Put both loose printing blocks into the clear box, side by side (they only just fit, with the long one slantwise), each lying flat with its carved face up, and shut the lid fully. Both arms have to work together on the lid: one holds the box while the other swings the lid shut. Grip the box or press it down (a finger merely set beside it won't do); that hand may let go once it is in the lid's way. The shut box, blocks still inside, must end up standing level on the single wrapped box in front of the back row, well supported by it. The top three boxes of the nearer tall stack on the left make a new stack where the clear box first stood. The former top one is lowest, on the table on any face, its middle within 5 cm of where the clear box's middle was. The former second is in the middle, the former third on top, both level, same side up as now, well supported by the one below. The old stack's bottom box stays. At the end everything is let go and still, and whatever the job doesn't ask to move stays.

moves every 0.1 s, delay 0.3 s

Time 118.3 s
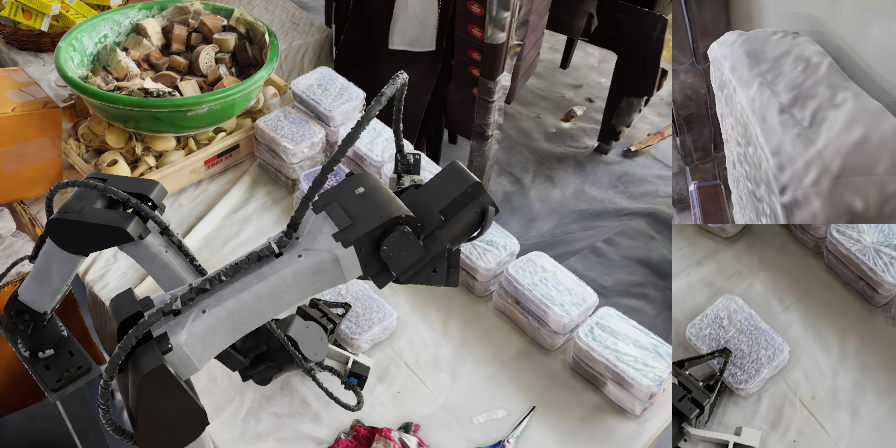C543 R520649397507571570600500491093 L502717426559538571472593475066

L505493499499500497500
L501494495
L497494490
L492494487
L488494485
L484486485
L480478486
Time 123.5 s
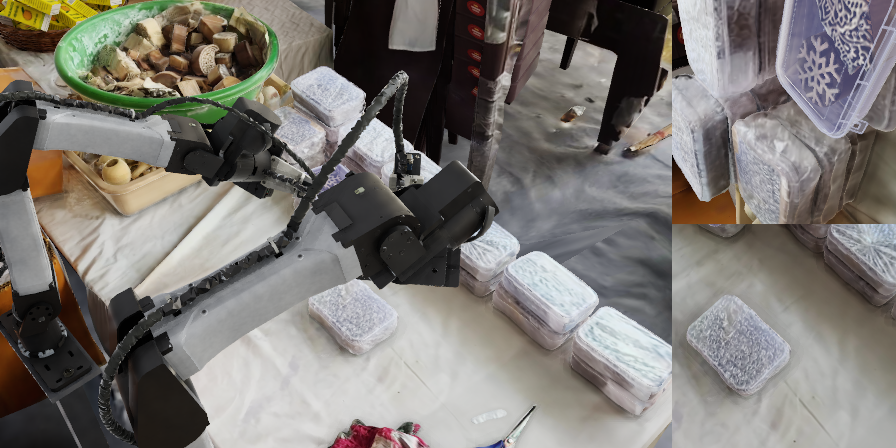C543 R520649397507571570600500491093 L476681489540558572460581457000

L507507539495505506500
L506507545495504506500
L508509544495504507500
L510511536495505506500
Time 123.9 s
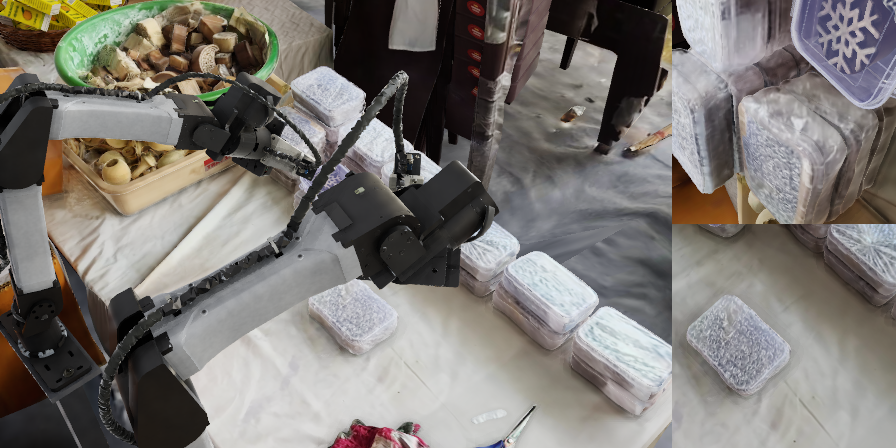C543 R520649397506571570600500491093 L475680500536561570458578454000

L511514536495505506500
L511517538495505506500
L512516533495505505500
L511516530495505504500
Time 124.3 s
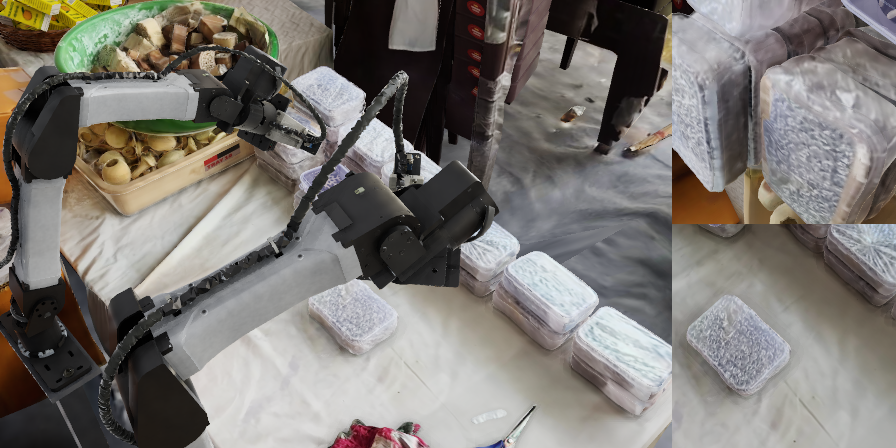C543 R520649397506571570600500491093 L475680514532564569455575451000

L510516525495505504500
L511515525496505503500
L510516523496504503500
L507517516496504503500
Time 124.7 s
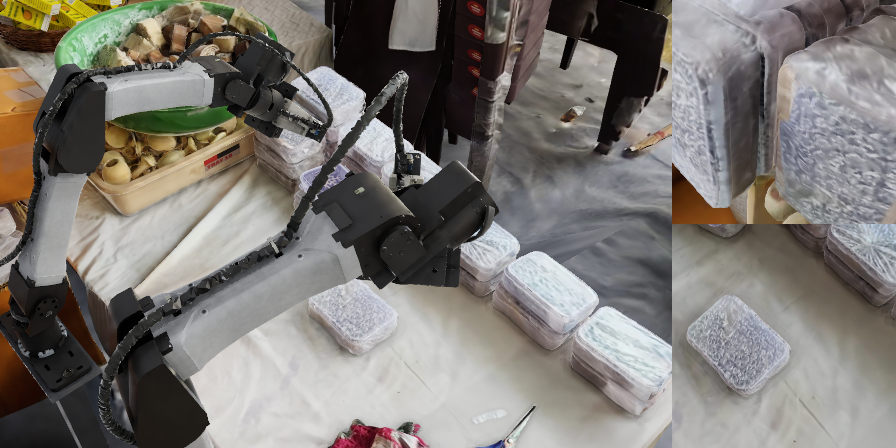C543 R520649397506571570600500491093 L477681524530567568453572450000

L507516513496504503500
L507515512496504502500
L508514513497504502500
L506515514497504502500
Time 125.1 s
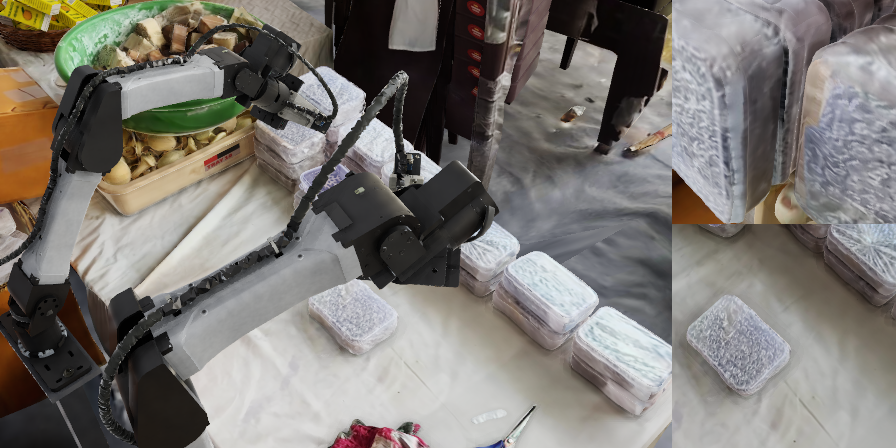C543 R520649397506571570600500491093 L478682529528568567451571449000

L506517513496504502500
L506516513496504502500
L506516512497503501500
L505516509497504501500
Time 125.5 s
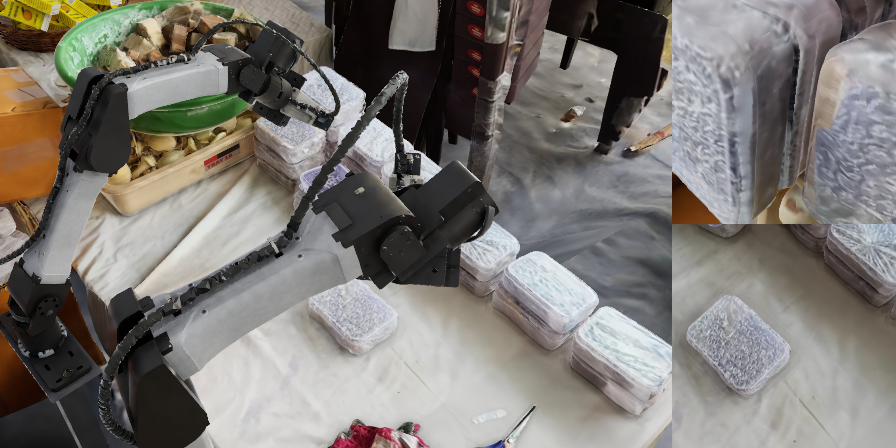C543 R520649397506571570600500491093 L479682532528569567451570449000

L505516506497504501500
L505515505497504501500
L506514506497504501500
L506514506498504500500
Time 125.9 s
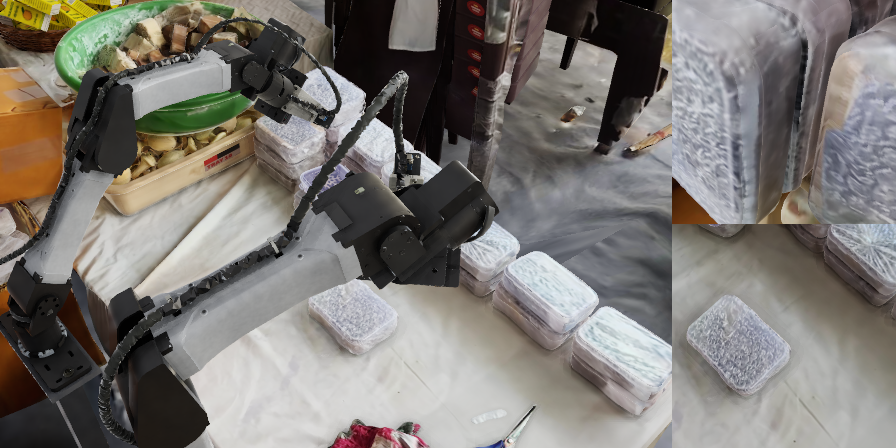C543 R520649397506571570600500491093 L479683534527569566450569448000

L506514506498504500500
L504513504498503500500
L503508503
L504501502
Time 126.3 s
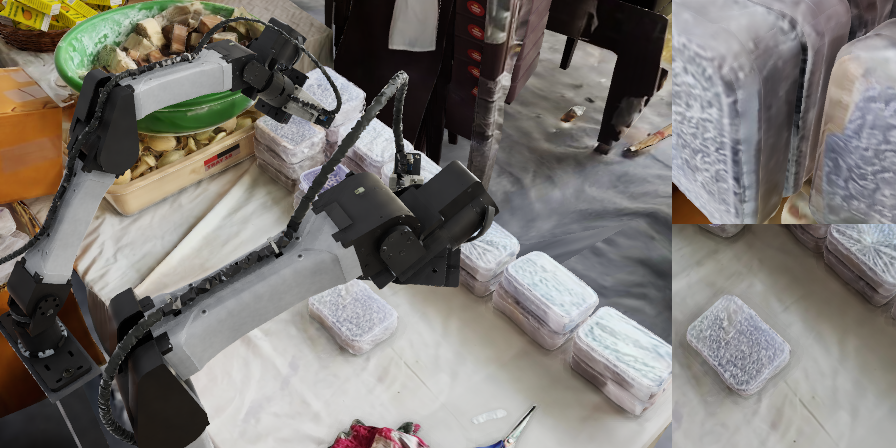C543 R520649397506571570600500491093 L480683534528570566449569448000

L503496501
L502495501
L501496501
L500497500
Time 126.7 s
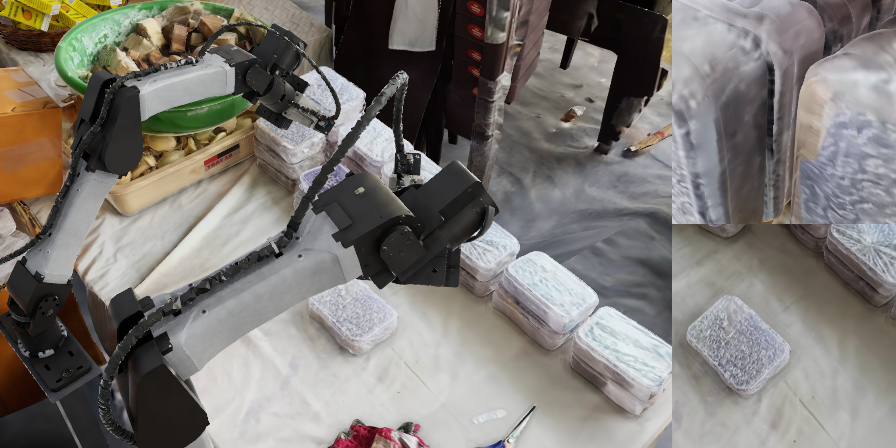C543 R520649397506571570600500491093 L480687535529572563448567448000

L500498500
hold
L500498500
hold
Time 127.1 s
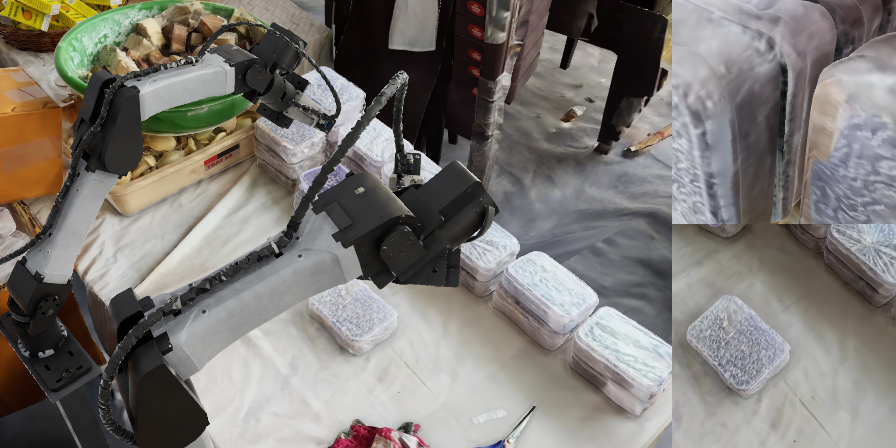C543 R520649397506571570600500491093 L481687535530571564448568448000

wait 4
L504502505
L509503510
L509505510
L507513507498499503500
